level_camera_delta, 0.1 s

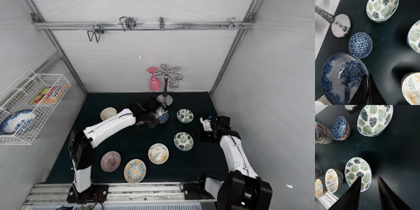R 241 687 337, -40 80 45, 91 40 10, 39. L -17 641 419, 27 87 41, 50 24 -83, 6. Camera 798, 0 76 64, 100 0 0

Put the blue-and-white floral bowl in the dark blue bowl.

R506505498500503496501 L507489503503505497494
